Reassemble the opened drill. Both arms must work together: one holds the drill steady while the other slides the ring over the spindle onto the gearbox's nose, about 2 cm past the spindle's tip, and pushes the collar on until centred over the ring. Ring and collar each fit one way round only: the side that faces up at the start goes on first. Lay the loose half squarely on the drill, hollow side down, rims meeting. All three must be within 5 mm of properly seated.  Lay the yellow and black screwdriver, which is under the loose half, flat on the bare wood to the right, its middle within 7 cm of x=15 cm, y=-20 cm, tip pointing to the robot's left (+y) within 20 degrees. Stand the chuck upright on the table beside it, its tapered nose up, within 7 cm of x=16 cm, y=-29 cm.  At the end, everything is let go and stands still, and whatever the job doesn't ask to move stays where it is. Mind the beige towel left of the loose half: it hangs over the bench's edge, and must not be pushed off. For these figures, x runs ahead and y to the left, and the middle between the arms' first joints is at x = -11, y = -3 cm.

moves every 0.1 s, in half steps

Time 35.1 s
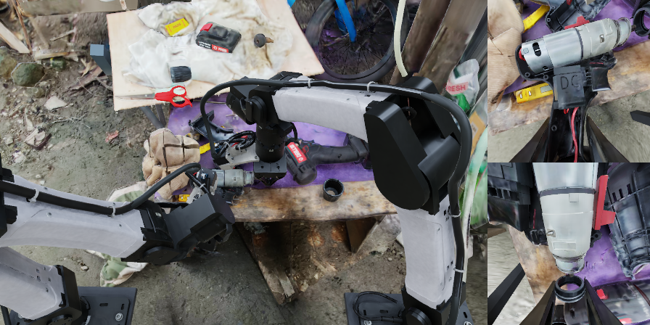C556 R511667352500600501499499600034 L479673330516578560595503470043

R471502501
R478512501
R474512499
R473510497
R478512496
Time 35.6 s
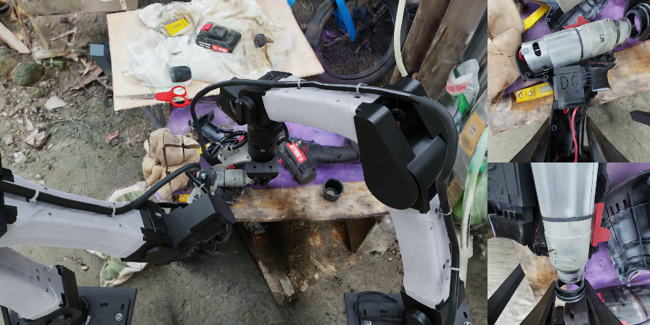C556 R509668352502600501499499600034 L479673330516578560595503470043

R482514499
R482518499
R480522497
R482520496
R483516497
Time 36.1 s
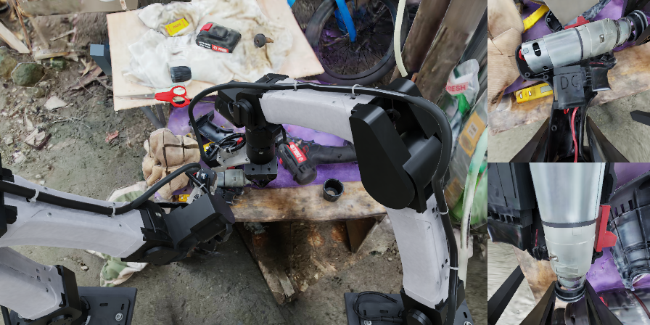C556 R508669352503600500499500600034 L479673330516578560595503470043

R484514499
R484514499
R484514499
R484514499
R484514499
R484512499
R485512496
R485512496
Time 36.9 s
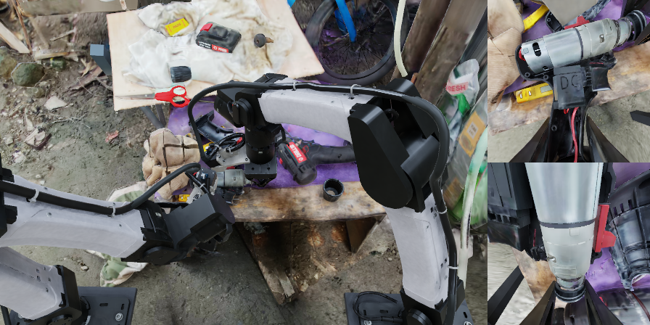C556 R508669352504600500499500600034 L479673330516578560596503471043

R485512496
R485512496
R485510496
R485510496
R485510496
R488506497
R492500499
R494496499498500507490
R496492501498498507490
R490490500498500507490
R486488501498500507490
R486488501498500507490
R486490501498498507490
R486490501498498507490
R489490498499498506490
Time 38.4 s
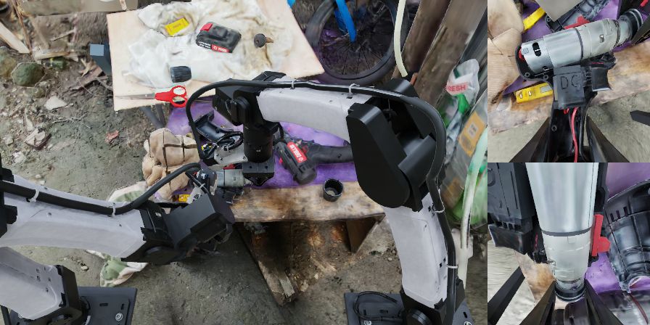C556 R507669352502600499499501600034 L479673330516578560595503470043

R497492500
R500494500
R500494500
R500494500
R500492500
R499492498
R500494500
R500494500
R500494500
R500494500
R499498498
R497502500
R496508498
R496512498
R495514496500500510490
R492514496499500518490
R491510494497500527490
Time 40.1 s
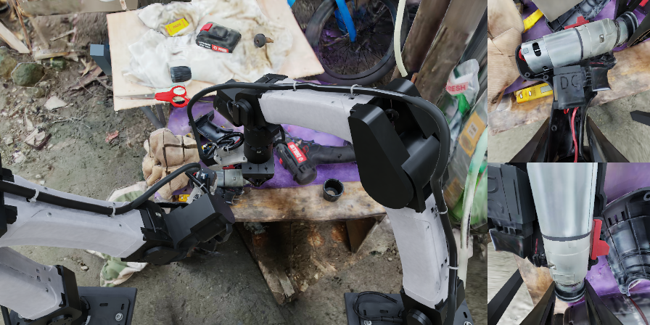C556 R506669352498600501499499600034 L479673330516578560596503471043

R491510494495500534490
R489510491493498538490
R485508489492498540490
R483506490492498540490
R486506491493498538490
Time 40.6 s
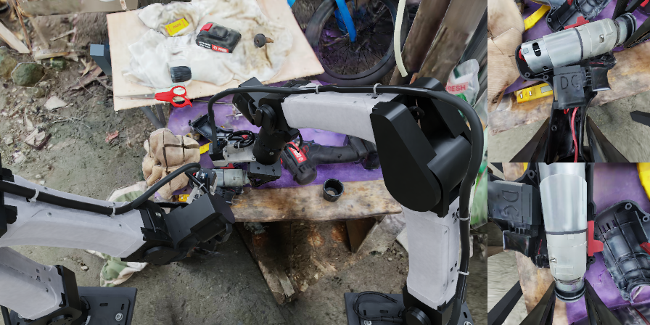C556 R504670352476597500500500600034 L479673330516578560596503471043

R491502491494498529490
R497498492495498521490
R498498494497498512490
R498498494497498510490
R498498494498498507490
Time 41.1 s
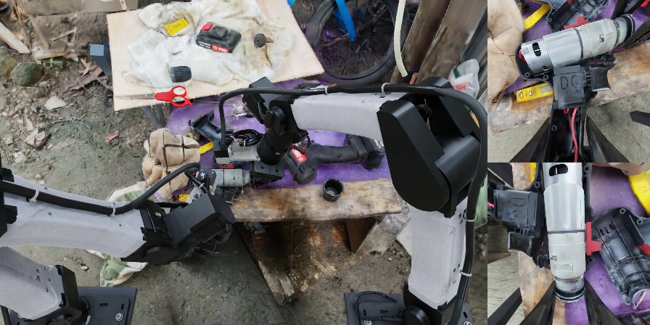C556 R504670352468595499499501600034 L479673330516578560596502471043

R500498493498498507490
R499498496498498507490
R499498496498498507490
R498498494498500507490
R498498494498500507490
R499498496498500507490
R499498496498500507490
R498498494498500507490
R498496494498500507490
R499496496498500507490
R499496496498500507537
R499496496498500507537
R501498494499500506529
R507500492
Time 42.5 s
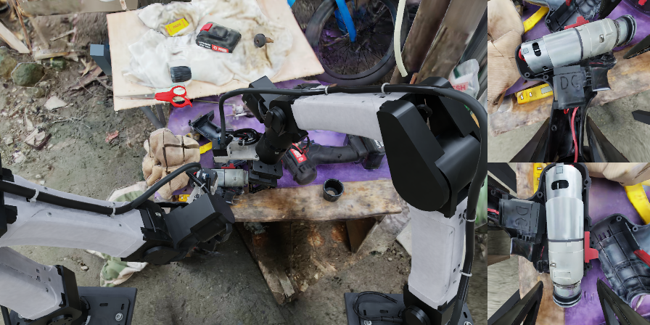C556 R502670353465594499499501600069 L478673331516578560595504469043

R511502492
R511500495
R511498495
R511498495
R512498496
R508478504503502498500
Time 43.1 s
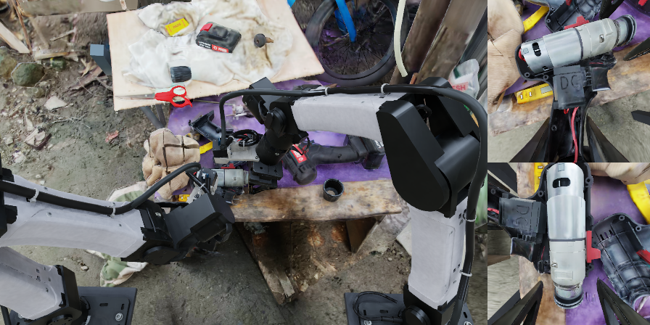C556 R502670352465593498499501600069 L479673330516578560595503470043

R505458511505502496500
R505438514507502492500
R501422519510502493500
R511406515511506502500
R519392509510512510500
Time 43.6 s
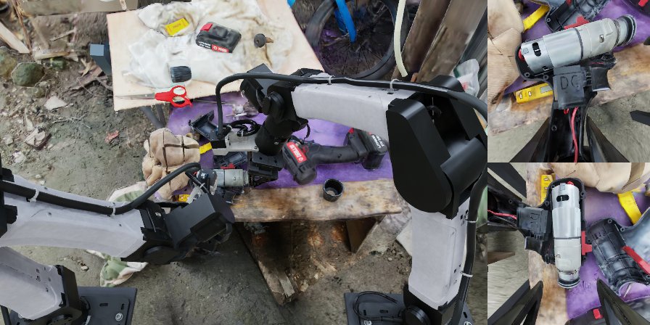C556 R503662352467594497499503600069 L479673330516578560595503470043

R565414497513528525500
R603444489515542541500
R643476475511554549500
R646494466505554551500
R631500462504550554500
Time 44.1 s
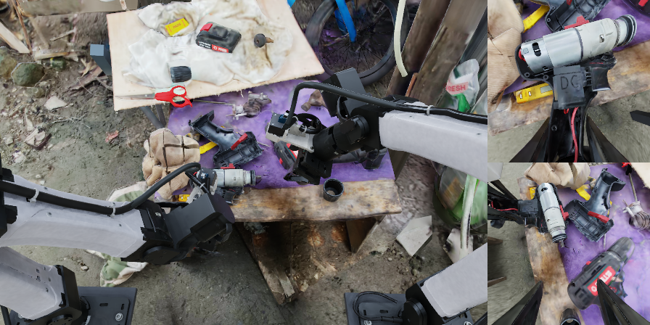C556 R525653351444580523529492595069 L479673330516578560595503470043

R622502460506548555500
R615508461506546555500
R612512460506542555500
R572526467502528543500
R534538472498514531500
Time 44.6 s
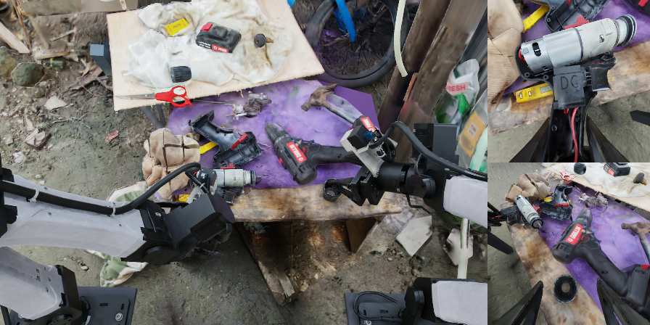C556 R548656348434556550558496581069 L479673330516578560595503470043

R505534479496502518500
R500534483493502510500
R501522487494502505500
R503516488492504503500
R503512488494504502500
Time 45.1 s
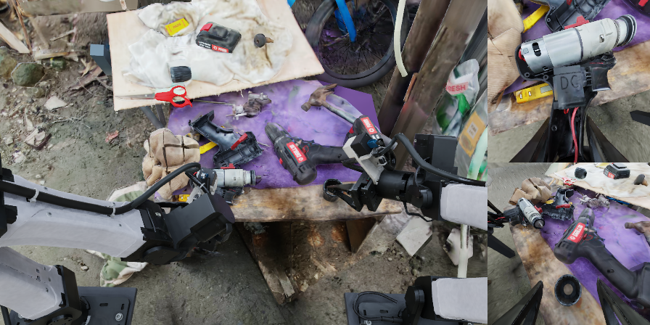C556 R548659347431552550558499582069 L479673330516578560595503470043

R503512488494504502500
R505512489494504502500
R505510489494502502500
R505510489496502501500
R506510491
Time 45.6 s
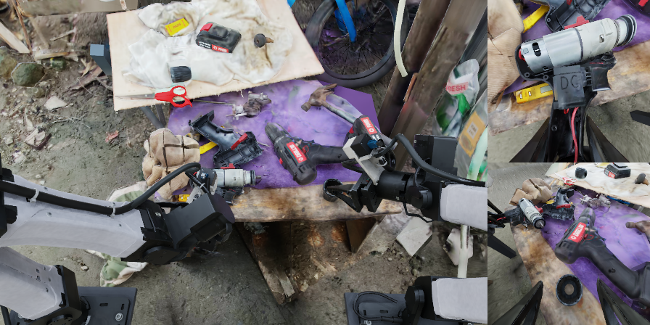C556 R548659347430552549558499582069 L479673330516578560595503470043

R506512491496504501500
R506512491496504501500
R506512491496504501500
R505512489493504500500
R506512491493504500500
R507530485490506500500
R507548482487506499500
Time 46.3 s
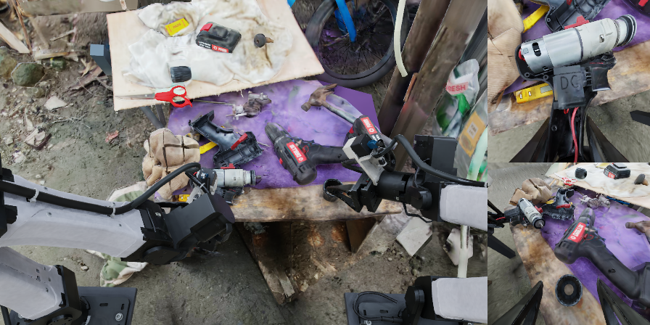C556 R548659347430551550558499582069 L479673330516578560595503470043

R505564484487506499500
R503572488489508498500
R503566488490508497500
R505560486488508497500
R503548488488506497500
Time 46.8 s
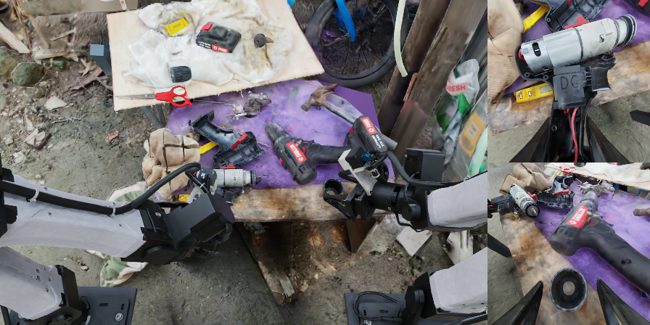C556 R548670347431552550559500581069 L479673330516578560595503470043

R502540489490506497500
R503532488492506496500
R503528488490504497500
R506522488493504498500
R506516491495504496500
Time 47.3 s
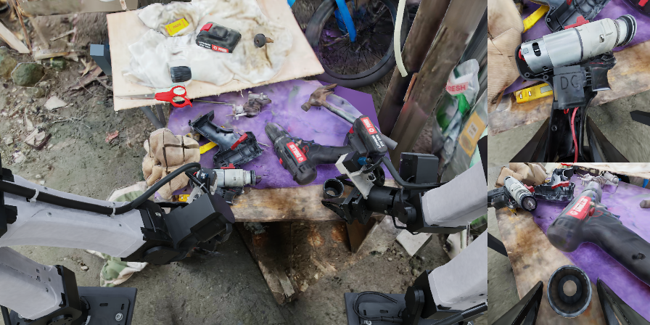C556 R548674347431553549559502581069 L479673330516578560595503470043

R502504496499502498500
R500498500500500500500
hold
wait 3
R501498502500500500460
R500498500500500500460
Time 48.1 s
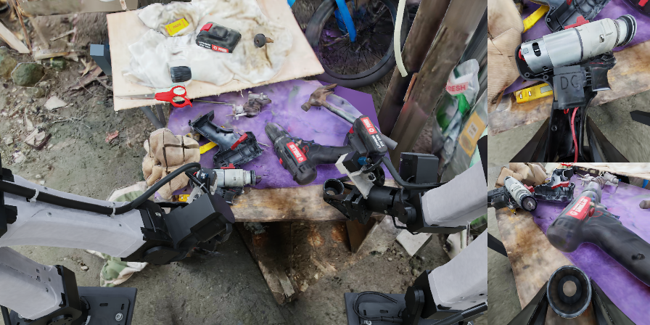C556 R548674347431553549559502581049 L479673330516578560595503470043

R501498502500500500460
R501498502500500500460
R501498502500502500460
R501498502500502500460
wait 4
R507480502505494484490
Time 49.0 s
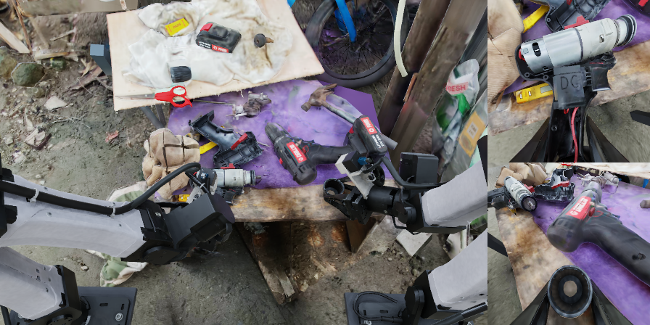C556 R548674347431554548559503581046 L479673330516578560595503470043

R514462505508488467490
R517442500514474445490
R523434501520464429490
R525444504523456419490
R526458508522452415490
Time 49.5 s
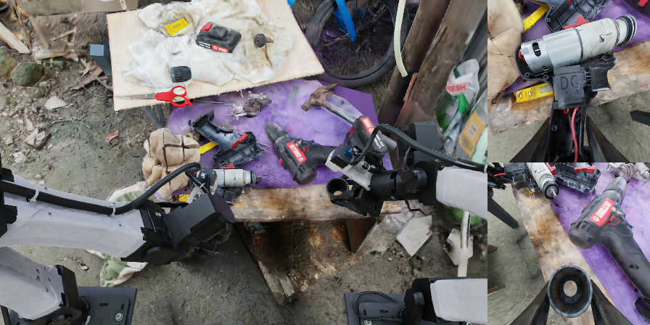C556 R548664341444576532540491591046 L479673330516578560595503470043

R529482509516452414490
R530494508511454413490
R531500509510456411490
R531504509507456411490
R534506510505458412490
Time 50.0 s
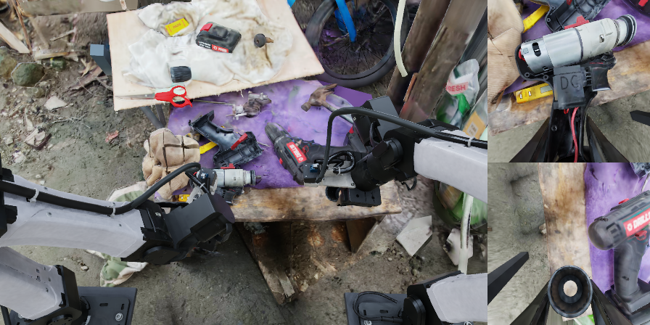C556 R548662338476595520503480598046 L479673330516578560595503470043

R534504512506460414490
R533506515506460416490
R532506516506462419490
R531518522505464422490
R527528527507464425490
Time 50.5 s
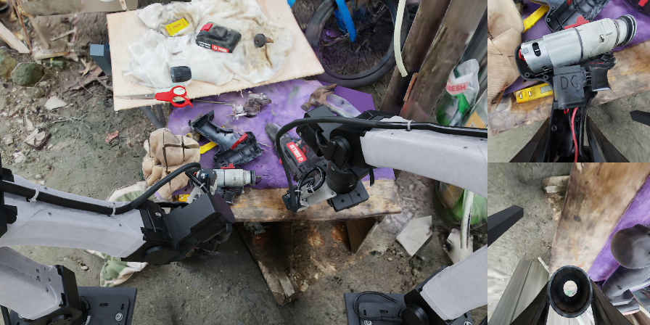C556 R549664338517597518467488594046 L479673330516578560595503470043

R534544520506470436490
R537554510502476449490
R535542507501486464490
R535532497498490474490
R526518498500494483490
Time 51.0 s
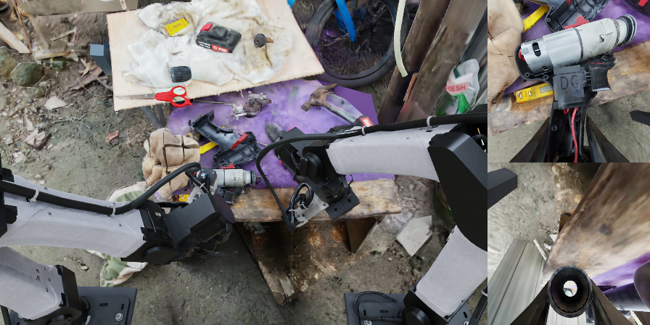C556 R551673340538590523454497588046 L479673330516578560595503470043

R522512496499494486490
R520506493496496488490
R516502491493498490490
R514502492493498490490
R512502493494498492490
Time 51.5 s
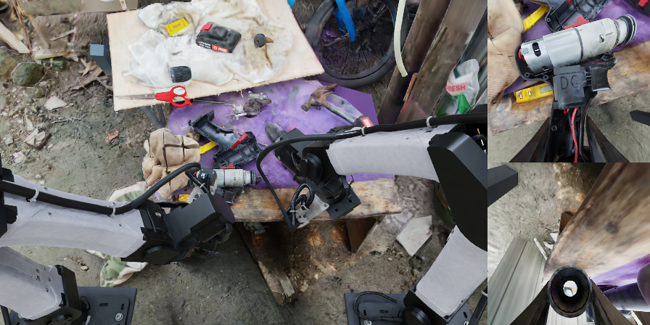C556 R552673339539589522453498588046 L479673330516578560595503470043

R509504499496498495490
R507504500496498495490
R509502499498498494490
R510502500498498494490
R510502500498498494490
R507502500498498494490
R509502499498498494490
R509502499498498494490
R507504500496498495490
R507504500496498495490
R509502499498498494490
R510502500498498494521
R510502500498498494521
R510502500498498494517
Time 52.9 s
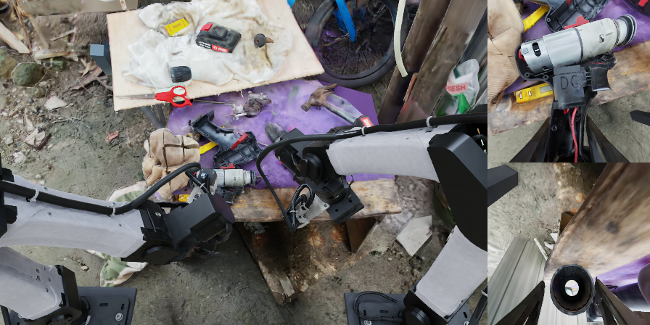C556 R552673339539589522453499588064 L479673330516578560595503470043

R509502499498498494500
R507502500498498494500
R509504499496498495500
R507504500496498495500
R509504499498498494500
R514506502494496502500
R521512505488496511500
R516508505481496529500
R512500503473496542500
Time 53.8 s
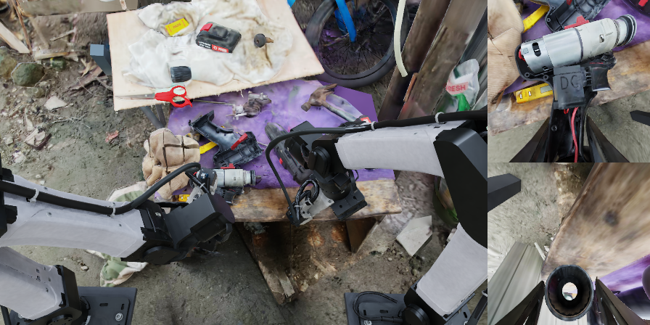C556 R554674341531593517455499589064 L479673330516578560595503470043

R501492502470492551500
R490490503470488557500
R483494500469488562500
R481500491466488565500
R481502487468488558500
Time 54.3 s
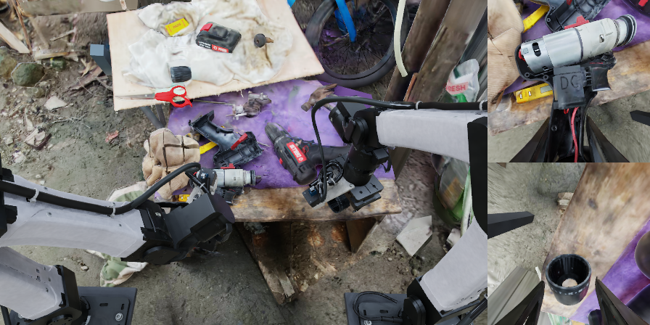C556 R555673341497600497456501590064 L479673330516578560595503470043

R477504485472488553500
R479504488478490541500
R484502492486492532500
R490500497493494520500
R496502498494496512500
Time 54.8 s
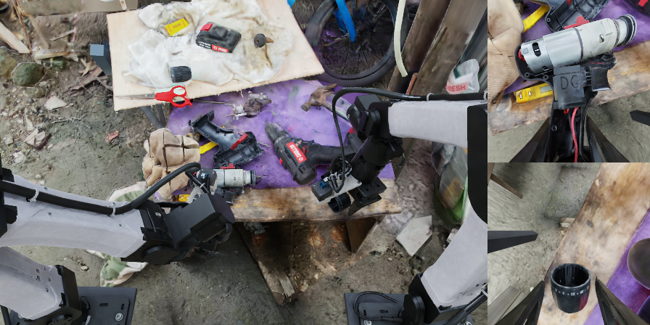C556 R552673339476596487452500588064 L479673330516578560595503470043

R499502496495498506500
R502502496495498504500
R504502495
R505504496
R504504499
R506504498
R506504498
R504504499
R506504498
R506504498
R504504499
R504504499
R506504498
R506504498
R506504498
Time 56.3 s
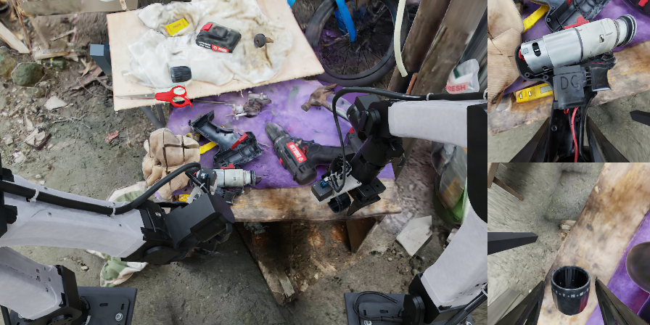C556 R551673339475596486451500587064 L479673330516578560595503470043

R506504498497500502460
R506504498496500501460
R504504499496500501460
R504504499496500501460
R503502500498500501460
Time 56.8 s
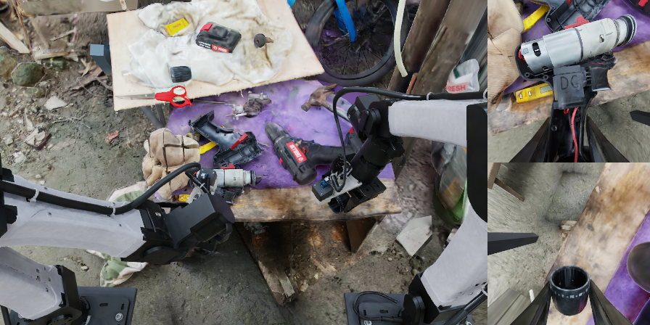C556 R551673339474595485451500587045 L479673330516578560595503470043

R503502500
R504504499
R504504499
R504504499
R504504499
R504504499
R504504499
R502504499
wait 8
R504480502500502497490
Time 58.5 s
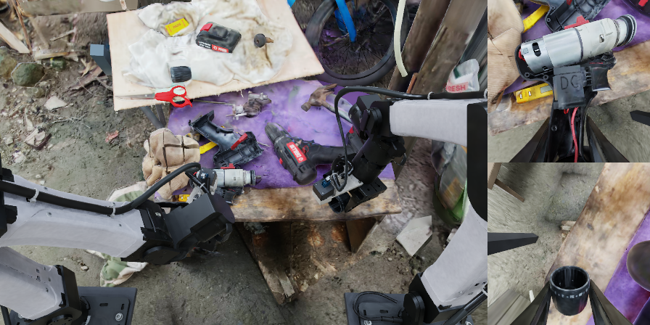C556 R551673339474595485451501587045 L479673330516578560595503470043

R506458505501504494490
R506424508504506492490
R505396516512506489490
R483384525518514487490
R462382533523522484490
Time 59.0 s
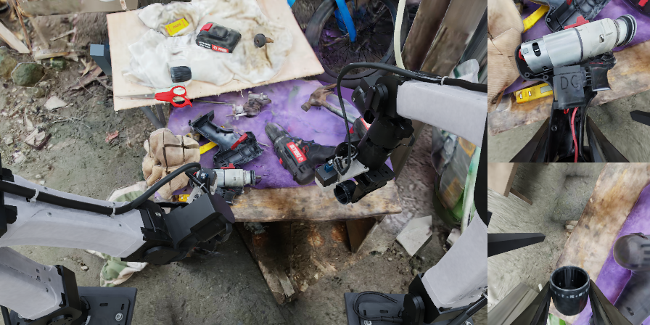C556 R551659339478596483454506589045 L479673330516578560595503470043

R422424542521534477490
R399462549519546471490
R391486545515558467490
R397500538512564462490
R408510540515562467490
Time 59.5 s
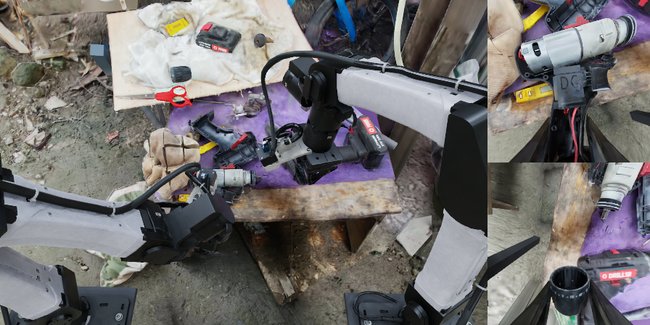C556 R528655346493599493474505596045 L479673330516578560595503470043

R415518542518558474490
R447546526513542481490
R471568511508530484490
R476546515510518493490
R471524518509512499490
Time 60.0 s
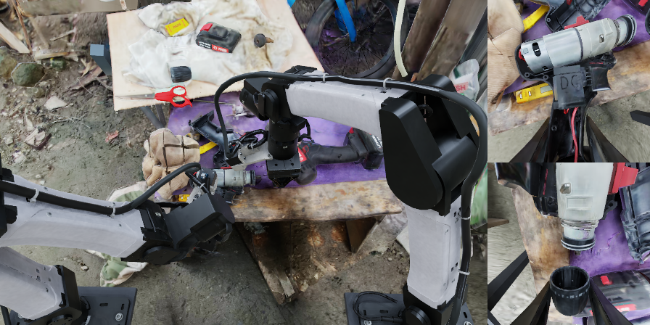C556 R518666351502600497494503600045 L479673330516578560595503470043

R473506514508506501490
R473498514507504502490
R478488511505502504490
R479486508505502504490
R482484506505500504490
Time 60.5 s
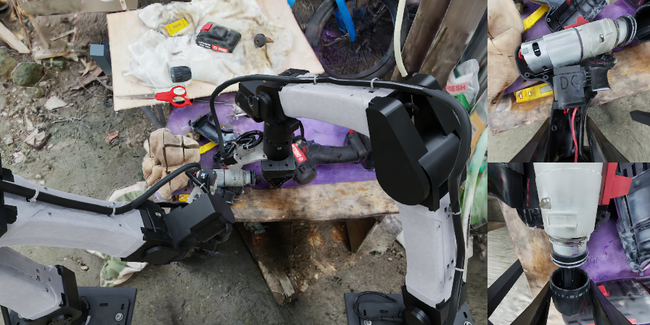C556 R516669353502600497496503600045 L479673330516578560595503470043

R482484503505500504490
R484484502505500504490
R484484502505500504490
R486486501505500504490
R486486501
R486484501
R486484501
R486484501
R486484501
R486484501
R488486501
R491486501
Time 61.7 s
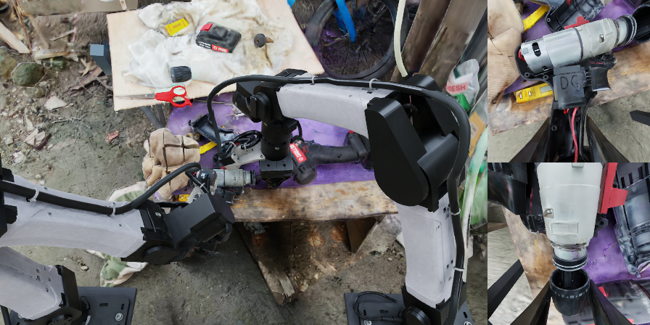C556 R515668352502600497496503600045 L479673330516578560595503470043

R495488504
R495488504
R495488504
R495488504
R495488504
R495488504
R497490502
R498490501
R498492501
R498492501
R498492501
R500492503
R500492503
R500492503
R500492503
R500492503
R500492503
R490492500501502504490
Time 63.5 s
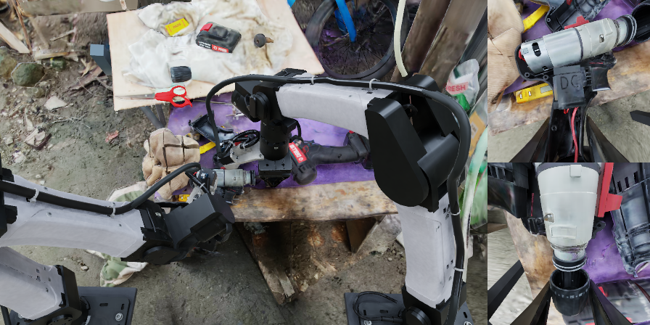C556 R514668353501600498496502600045 L479673330516578560595503470043

R480492500502502506490
R472494498500502507490
R468496496500502507490
R475498496499502506490
R482508496
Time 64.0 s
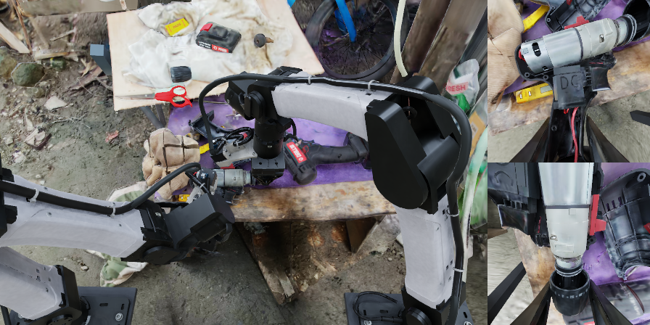C556 R510666353497600500497500600045 L479673330516578560595503470043

R488514497
R490518497
R492524496
R492526496495500506490
R491528494495500511490
